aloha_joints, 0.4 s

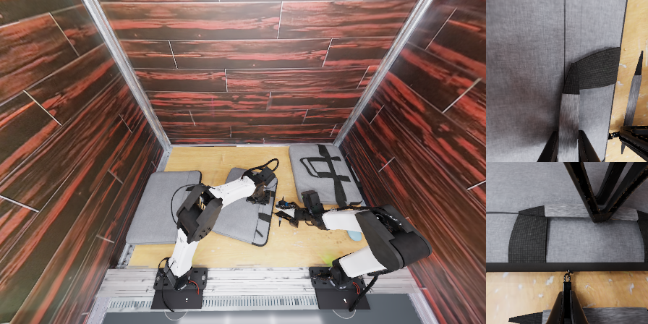R joints 17 92 24 14 -38 -46, 250 -119 18, 25 73 -64, 96 -28 6, 8. L joints -46 121 90 -43 6 -32, 308 -35 45, 11 -26 -96, -27 -94 22, 17. Camera -46 59 801, 63 0 -78, -1 -100 -1
[-0.803, 2.108, 1.570, -0.752, 0.105, -0.554, 0.18, 0.303, 1.607, 0.417, 0.236, -0.668, -0.796, 0.09]

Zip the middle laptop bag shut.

[-0.790, 2.114, 1.547, -0.741, 0.096, -0.565, 0.00, 0.570, 1.388, 0.333, 0.091, -0.433, -0.538, 0.00]
